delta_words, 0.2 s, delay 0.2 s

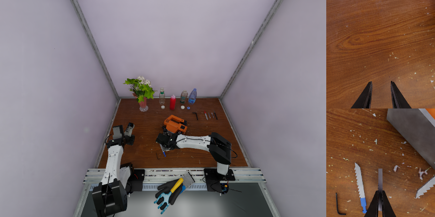R 40 844 315, -9 94 32, 96 0 27, 6. L -233 783 353, 15 82 56, 97 0 -25, 29. Camera 895, 1 78 63, 100 -1 0

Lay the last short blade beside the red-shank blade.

R right 6 up 3 away 2 tipaway 0 close 6 L right 0 tipaway 0 open 1
